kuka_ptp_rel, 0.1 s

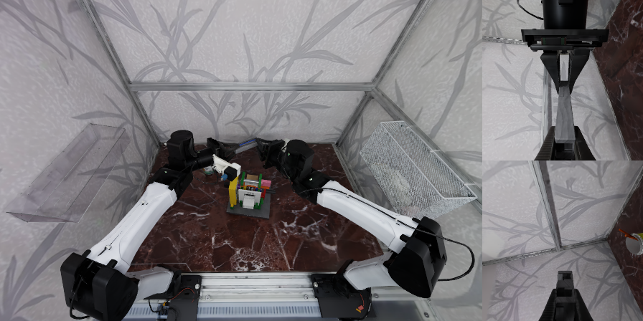R joints 38 88 70 11 4 100, 407 -9 351, 83 54 -10, -18 9 -98, 16. L joints -17 78 69 -3 41 91, 360 76 367, 50 -85 -16, -18 8 -98, 16. Camera -51 61 800, 64 -1 -77, -1 -100 0

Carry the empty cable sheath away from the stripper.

R: PTP_REL {A1 -0.09, A2 0.00, A3 0.01, A4 -0.17, A5 -0.07, A6 0.04}
R: GRIP(0.0)
L: PTP_REL {A1 -0.10, A2 -0.04, A3 -0.12, A4 0.15, A5 -0.17, A6 -0.06}
L: GRIP(5.6)
